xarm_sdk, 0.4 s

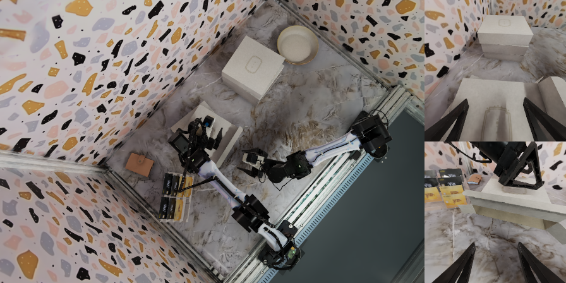R 329 129 93, 83 33 -46, 37 -93 0, 69. L 518 104 129, 17 -84 -52, -98 -20 1, 90. Camera 367 282 1164, 10 -13 -99, -79 -62 0
right.set_servo_cartesian([328.9, 128.6, 92.9, 180.0, -62.7, 21.5])
right.set_gripper_position(626)
left.set_servo_cartesian([517.5, 103.5, 129.5, 179.0, -59.0, -77.7])
left.set_gripper_position(810)

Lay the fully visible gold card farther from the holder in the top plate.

right.set_servo_cartesian([328.8, 94.0, 100.5, 179.2, -60.8, 16.9])
right.set_gripper_position(631)
left.set_servo_cartesian([517.1, 101.2, 184.8, 190.3, -63.5, -89.1])
